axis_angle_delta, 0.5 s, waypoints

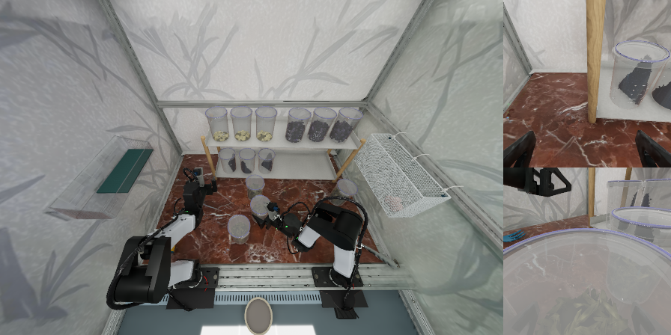R 272 20 81, 64 76 -13, 76 -65 -1, 87. L 402 300 170, 97 4 -26, 4 -100 0, 93. Camera -53 61 802, 64 0 -77, -1 -100 0

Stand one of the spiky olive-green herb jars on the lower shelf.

right position: 1.2 -5.1 6.4; rotation: 0.04 0.04 -1.00 10.5; gripper: 4.6
left position: 0.0 0.0 0.0; rotation: -0.24 -0.97 0.09 0.1; gripper: 9.4
